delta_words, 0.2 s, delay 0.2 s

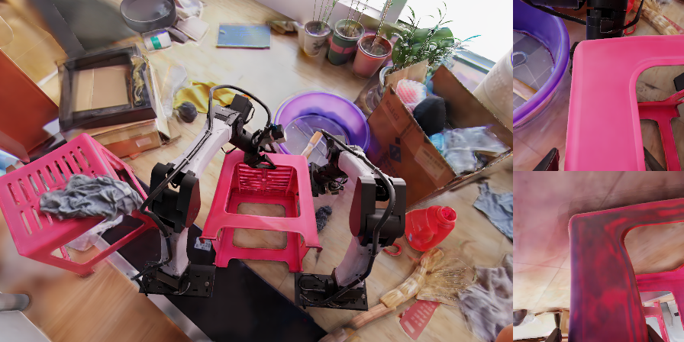R 174 865 356, -57 82 -4, -10 -11 -99, 56. L 67 727 391, 76 62 -19, -8 -20 -98, 56. Camera 1001, 2 90 43, 100 -2 0

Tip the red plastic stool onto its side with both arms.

R right 2 down 4 near 5 tipnear 1 close 41 L right 4 down 9 near 1 tipnear 3 ccw 1 close 41
